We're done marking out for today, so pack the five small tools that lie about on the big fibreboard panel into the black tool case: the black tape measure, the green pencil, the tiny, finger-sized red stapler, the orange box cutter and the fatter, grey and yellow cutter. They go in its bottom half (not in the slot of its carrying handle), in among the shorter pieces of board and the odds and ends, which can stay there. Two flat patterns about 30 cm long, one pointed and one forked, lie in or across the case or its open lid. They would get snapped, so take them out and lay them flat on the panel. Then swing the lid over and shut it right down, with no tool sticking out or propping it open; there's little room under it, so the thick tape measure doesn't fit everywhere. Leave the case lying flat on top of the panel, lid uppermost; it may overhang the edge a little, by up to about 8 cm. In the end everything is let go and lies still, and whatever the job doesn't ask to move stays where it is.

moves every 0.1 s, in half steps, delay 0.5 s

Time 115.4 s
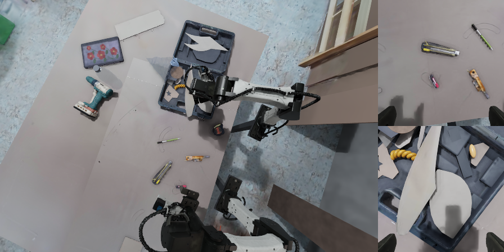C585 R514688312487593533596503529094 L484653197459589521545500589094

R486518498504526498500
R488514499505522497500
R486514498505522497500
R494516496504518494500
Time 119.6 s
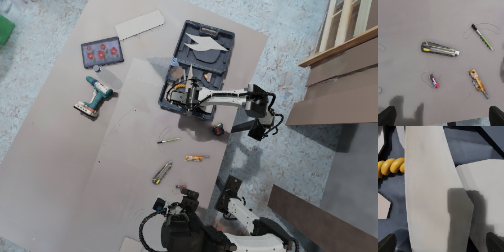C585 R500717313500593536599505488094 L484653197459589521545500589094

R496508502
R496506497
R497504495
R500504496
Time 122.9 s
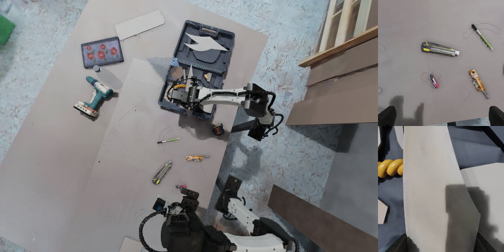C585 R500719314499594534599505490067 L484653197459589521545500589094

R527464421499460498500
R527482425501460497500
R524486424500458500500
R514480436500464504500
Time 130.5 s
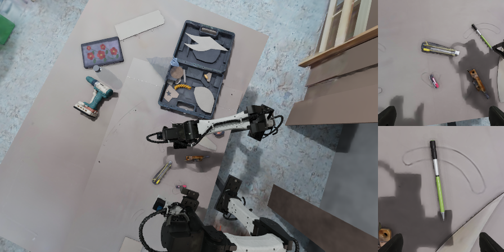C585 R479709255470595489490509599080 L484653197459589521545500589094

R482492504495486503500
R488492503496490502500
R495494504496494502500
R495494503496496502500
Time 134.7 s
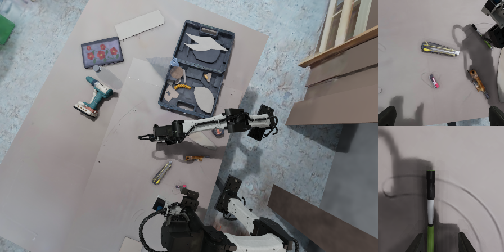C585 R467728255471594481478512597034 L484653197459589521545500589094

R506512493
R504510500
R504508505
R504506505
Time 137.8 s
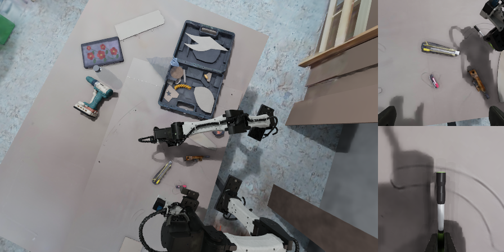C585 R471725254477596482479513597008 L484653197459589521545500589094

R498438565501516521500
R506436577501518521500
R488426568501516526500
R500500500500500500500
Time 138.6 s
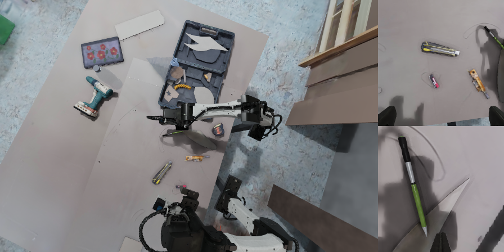C585 R485718277480597486498514599000 L484653197459589521545500589094

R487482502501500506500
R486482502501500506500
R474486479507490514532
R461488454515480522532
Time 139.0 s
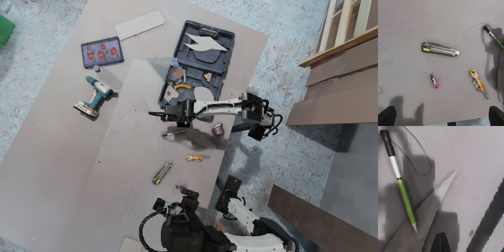C585 R486720278482597486498514599000 L484653197459589521545500589094

R454492436519472526520
R448494427520468533500
R453494447516474530500
R452502474514484524500
R452504492510490522500
R454512495509492520500
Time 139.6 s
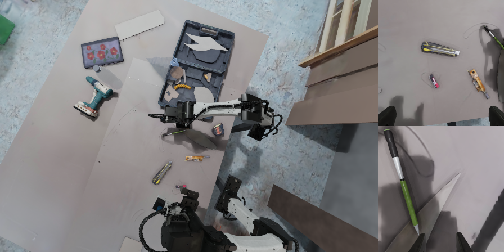C585 R484720273480597489493510599032 L484653197459589521545500589094

R461518492508492516500
R466518489507492514500
R470514488506492513500
R470512488506492513500
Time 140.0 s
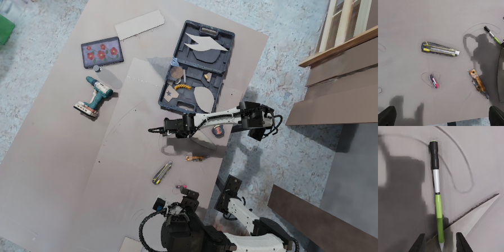C585 R482722266474596491483505598032 L484653197459589521545500589094

R470512488505492511500
R472512487505492511500
R472506489505492511500
R473498491503492512500
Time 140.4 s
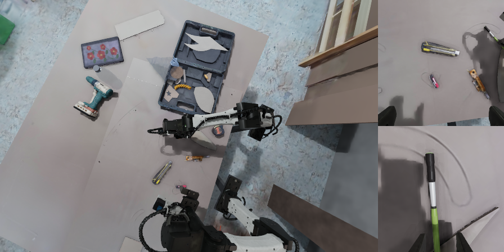C585 R478725265471595492482502598032 L484653197459589521545500589094

R474492492504494514500
R474492492503494512500
R477492493503494512500
R480492494504494509500
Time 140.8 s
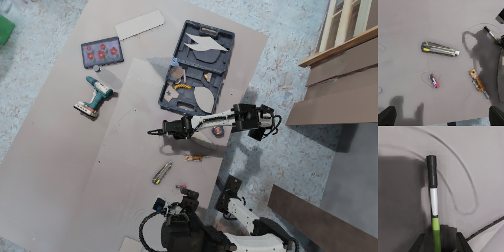C585 R478729265471596493481502598032 L484653197459589521545500589094

R481494493504494509500
R487494495503496505500
R489496496
R492496502
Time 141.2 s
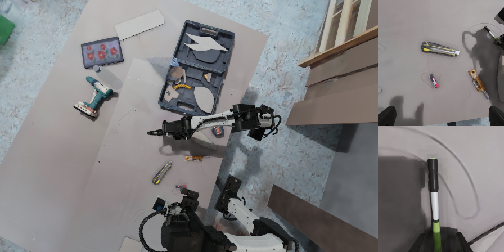C585 R477729264470595493481501598032 L484653197459589521545500589094

R492494502
R494492501
R494492501
R498496501
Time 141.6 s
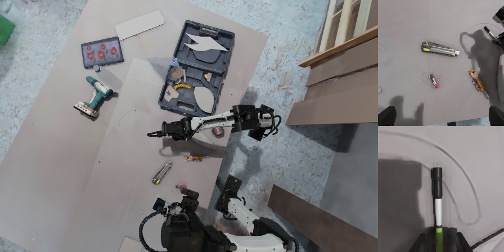C585 R475729263468594493478499598032 L484653197459589521545500589094

hold
hold
hold
R507504501
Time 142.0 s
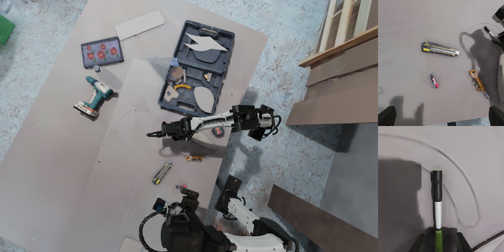C585 R475728263467594493478499598032 L484653197459589521545500589094

R510508502500502496500
R514514502
R516514501499502494500
R516514501499502494500
R516514501499502494500
R516514501499502494500
R516514501499502494500
R516514501
R513512500
R507506501
R506504499
R506504499
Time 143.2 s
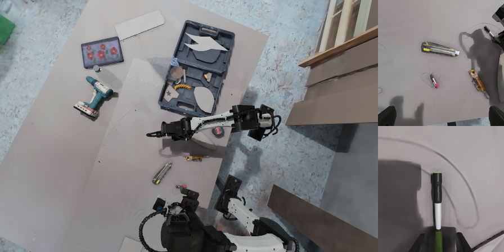C585 R475728263467594493478499598032 L484653197459589521545500589094

R504504500
R504504500
R504504500
R504504500
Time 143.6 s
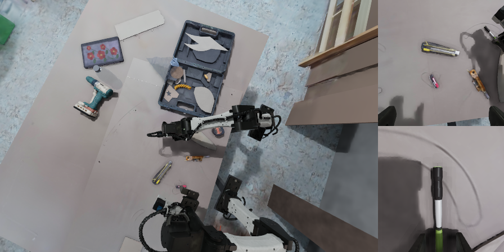C585 R475729264468594494478499598032 L484653197459589521545500589094

R504504500
R504504500
R504504500
R504504500
R504504500
R504504500
R504504500
R504504500
R503504501502500499469
R503504501502500499468
R503504501502500499488
R503502501502500499494
R503502501502500499494
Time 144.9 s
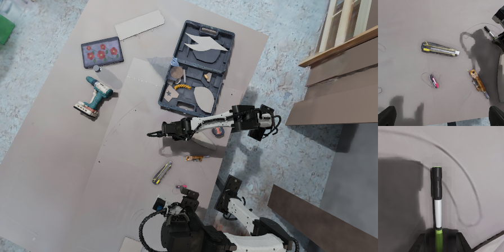C585 R475729264468594494479499598032 L484653197459589521545500589094

R503502501502500499494
hold
hold
hold
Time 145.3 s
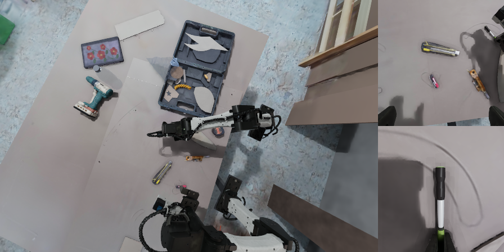C585 R475729263468594493479500598007 L484653197459589521545500589094

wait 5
R504458503
R504414505
R512382525502506499494
R514354544502512504494
R503364539502510513494
R499376558500516518494
R500396575500520520494
R509412589501524517494
R509428571502518514494
R507434570503518516494
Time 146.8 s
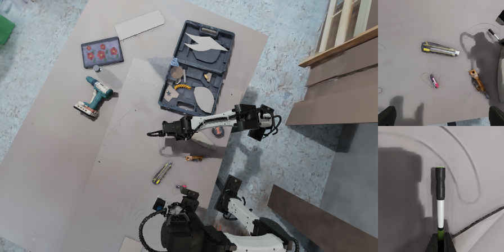C585 R481722266477597494481501598007 L484653197459589521545500589094

R509436571504520518494
R514438584504522518494
R498432574504520522494
R493430579505520524494
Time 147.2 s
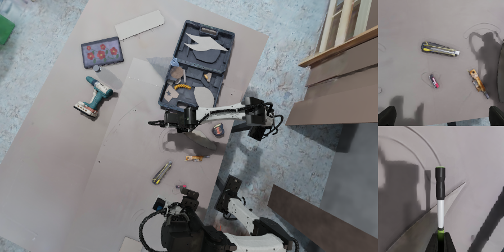C585 R484717275475597496489501599007 L484653197459589521545500589094

R493432579508520525494
R497434588508522525494
R488434577508518525494
R487434579508520527494
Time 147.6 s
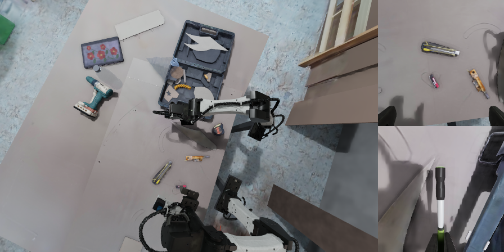C585 R491717287479598498500502600007 L484653197459589521545500589094

R498442589510522522494
R505442599510524522494
R494436580511518523494
R492434581512518525494
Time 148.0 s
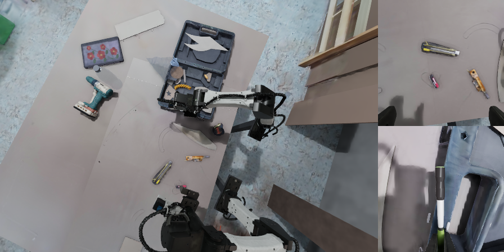C585 R495716296478598500510502600007 L484653197459589521545500589094

R502442597514522520494
R506442606514524520494
R496440584515518522494
R497440581515518522494
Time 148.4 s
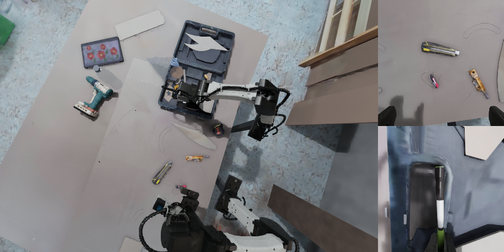C585 R499716307478598501519503598007 L484653197459589521545500589094

R498440585515518522494
R502438598515522522494
R497438588515518522494
R497444588517518521494
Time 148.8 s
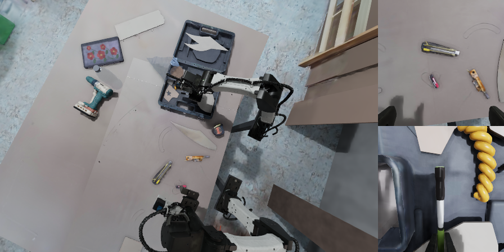C585 R503716318479598504530502595007 L484653197459589521545500589094

R496452588517518521494
R495458597517518521494
R493460588516516519494
R483478568515510517494
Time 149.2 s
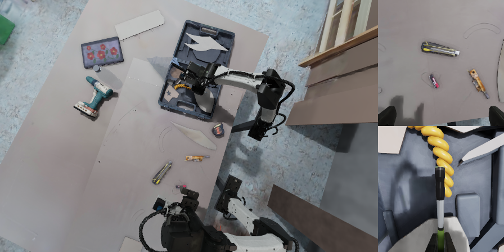C585 R509716329480598507541502591007 L484653197459589521545500589094

R474494548514504515494
R471504541514502515494
R474510534513502514494
R475506532512502512494
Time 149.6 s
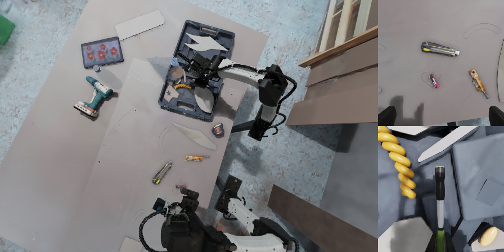C585 R513716339479597510549502587007 L484653197459589521545500589094

R474498534513502514494
R474492534513502514494
R477492535513502514494
R481498534512502512494
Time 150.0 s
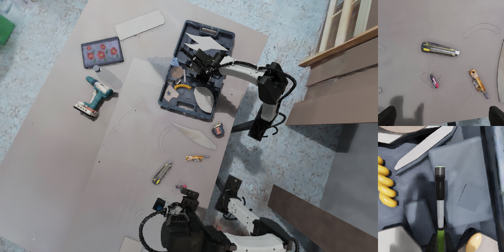C585 R513720341478597511551501586007 L484653197459589521545500589094

R482496533511502510494
R485496529511502508494
R487498528510502506494
R489496528510502506494
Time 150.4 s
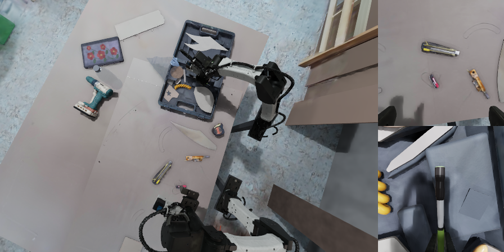C585 R512722342477597512551501586007 L484653197459589521545500589094

R491496527509502505494
R491496527507502506494
R492494526507502506494
R492494526507502506494
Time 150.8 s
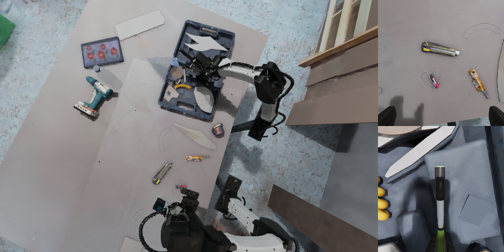C585 R511723343475596513551501586007 L484653197459589521545500589094

R492494526507502506494
R491494524507502506494
R491494524507502506494
R491494524507502506514
R491494524507502506510
R493494523509502505507
R495496518507502501500
R495496509
R494496501
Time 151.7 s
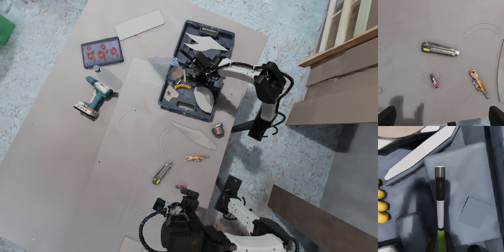C585 R511723343475596513551501586009 L484653197459589521545500589094

R496496500
R495496498
R495496498
R497458493
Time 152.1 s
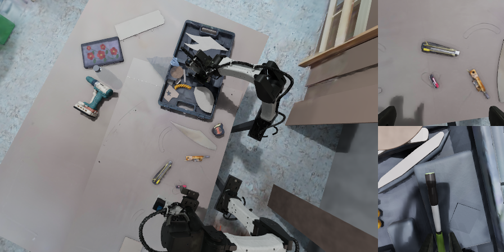C585 R511723346473595517553500585017 L484653197459589521545500589094

R498420486
R499416456498494501500
R503420428498490501500
R509428398496486500500
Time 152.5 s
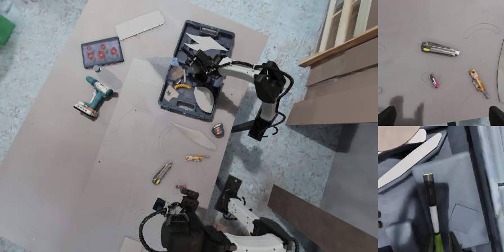C585 R511723346474595517553499585017 L484653197459589521545500589094

R511440384496486500500
R516454384495488498500
R517464388495492498500
R517468414496496500500
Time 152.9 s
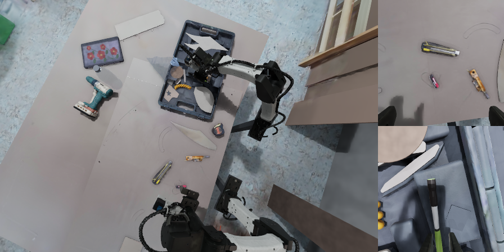C585 R510718346474595518552498586017 L484653197459589521545500589094

R518466416496496500500
R519464414496496502500
R518464398496494502500
R517464414496494502500
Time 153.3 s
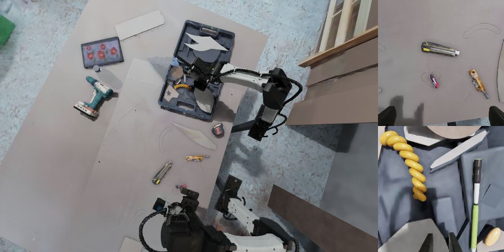C585 R509714329475596515543498590017 L484653197459589521545500589094

R516466417496496502500
R520468415496496500500
R523470400496494500500
R522468416496494500500
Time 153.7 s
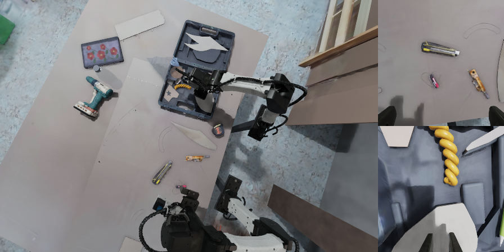C585 R509714317475596513539498592017 L484653197459589521545500589094

R524468420496496500500
R524468420497498499500
R525470404496494497500
R526470419496496500500
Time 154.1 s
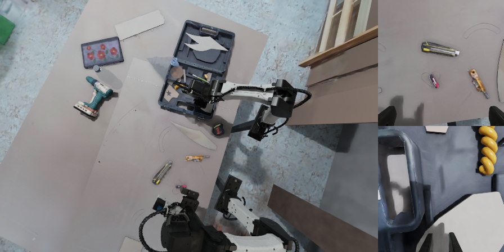C585 R509713305475596511533498594017 L484653197459589521545500589094

R528470425495498498500
R530470424496498497500
R530470408496494497500
R526468424496496500500
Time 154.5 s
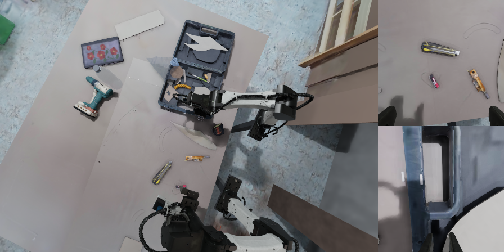C585 R508713293475596509528498596017 L484653197459589521545500589094

R525468426496496500500
R522466425497498499500
R521464410497494499500
R518464425
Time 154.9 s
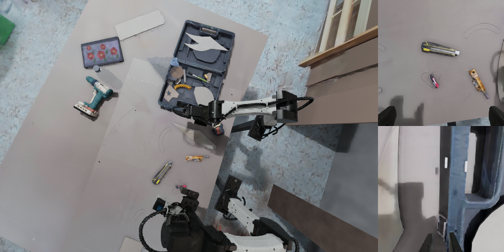C585 R509713283476597508524498597017 L484653197459589521545500589094

R516468431496498500500
R518474430498498496500
R519476414497496495500
R518482427497496495500
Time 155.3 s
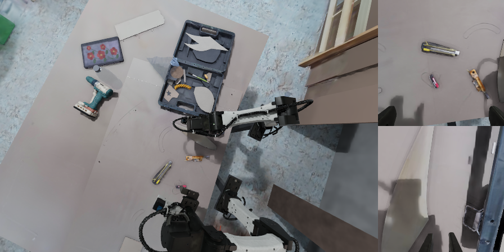C585 R510712268477597506517498598017 L484653197459589521545500589094

R523486432498498492500
R523486432498498492500
R521484419498494492500
R525482431498494492500
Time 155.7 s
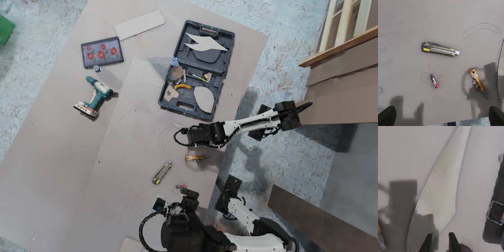C585 R509710256475597504512500599017 L484653197459589521545500589094

R524484444500498491500
R523484456500500491500
R524484458501500493500
R526486461501498493500
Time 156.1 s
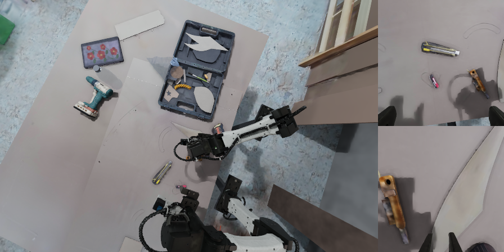C585 R510710244476597502507500600017 L484653197459589521545500589094

R526484470501500493500
R522486476501500493500
R522486481501500493500
R522486481
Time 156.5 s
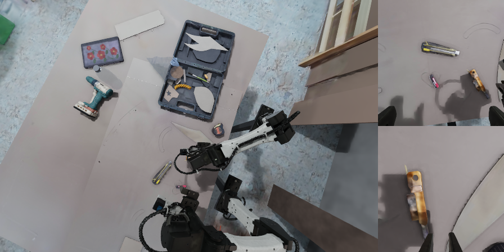C585 R510709235478597501504500600017 L484653197459589521545500589094

R524484480
R524484480
R522484485
R523486492
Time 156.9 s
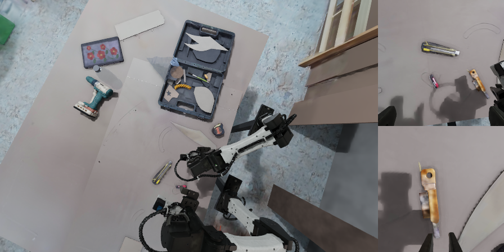C585 R510709231478598500503500600017 L484653197459589521545500589094

R521486497
R521486499
R521486499
R521486497
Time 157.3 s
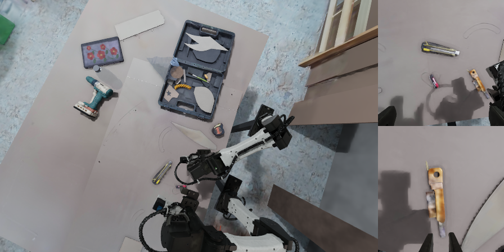C585 R510709228479598500502500600017 L484653197459589521545500589094

R517486499
R511488499
R507490501
R503490501
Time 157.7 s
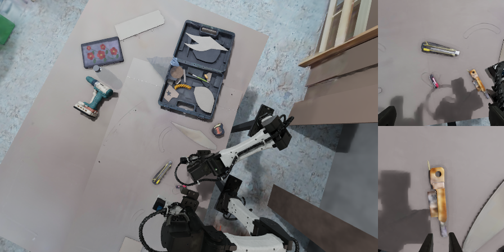C585 R511709228479598500502500600017 L484653197459589521545500589094

R501490497
R499490498
R498490496
R499490498
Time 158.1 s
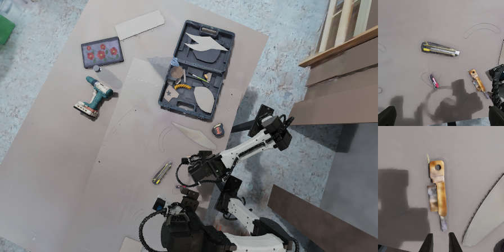C585 R513709228482598502503499600017 L484653197459589521545500589094

R499490498
R499490498
R499492498
R499496498
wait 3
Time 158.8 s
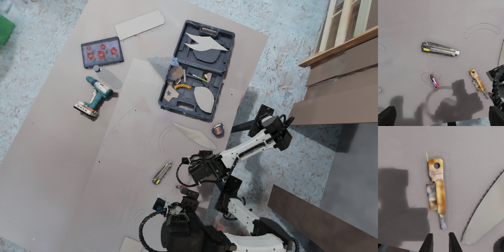C585 R513708228482598502503499600017 L484653197459589521545500589094

R496532497498496501539
R493560494500496500539
R494582496500496500520
R490574494
R489576492
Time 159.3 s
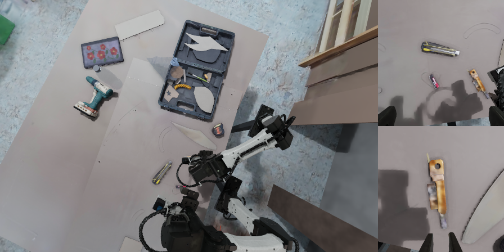C585 R513707228481598501503499600017 L484653197459589521545500589094

R487578491
R491586495502496495500
R496584497504494494500
R499576498504494494500
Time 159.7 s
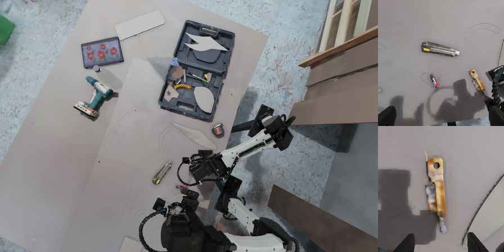C585 R513712228481598501503500600055 L484653197459589521545500589094

R499568498502494495500
R499566498502494495500
R500568500504494494500
R503568501504494494500
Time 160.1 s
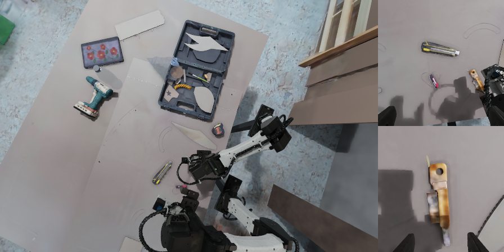C585 R511718227479598500503501600055 L484653197459589521545500589094

R505568502504494494500
R506560504503494492500
R505554502505494491500
R505550502503494492500
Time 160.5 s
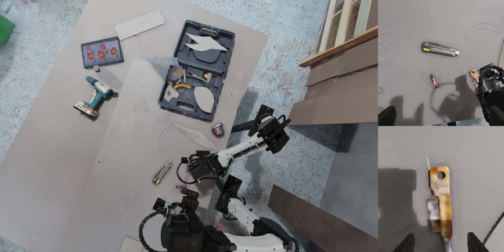C585 R511721226478598499503501600055 L484653197459589521545500589094

R505548502504494494500
R505544502504494494500
R505546502504494494500
R506540504504496494500
